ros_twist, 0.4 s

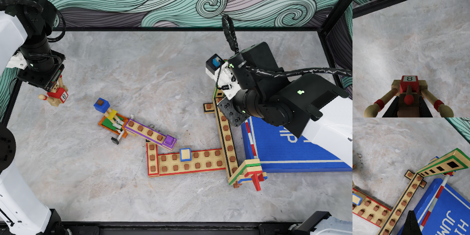R 307 -120 201, 52 19 -83, 62 -76 21, 0. L 378 351 167, 2 24 -97, 96 -27 -4, 26. Camera -3 7 717, 45 0 -89, 0 -100 0

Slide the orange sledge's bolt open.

right_twist: {linear: {x: -0.001, y: 0.110, z: -0.028}, angular: {x: -0.11, y: -0.12, z: 0.28}}
right_gripper: {position: 0.000}
left_twist: {linear: {x: -0.019, y: -0.101, z: 0.047}, angular: {x: -0.01, y: -0.02, z: -0.17}}
left_gripper: {position: 0.013}
